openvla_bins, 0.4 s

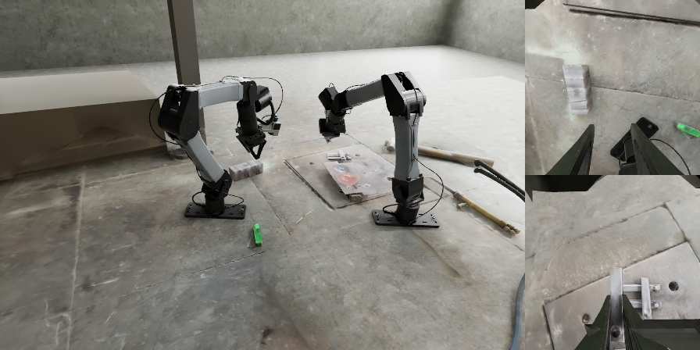R 275 -161 1380, -2 41 91, 100 0 3, 17. L -32 -77 1150, 12 78 62, 50 49 -71, 49. Camera 675, 0 -85 -52

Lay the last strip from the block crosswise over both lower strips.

137 157 146 129 130 130 0 155 152 96 126 196 174 136
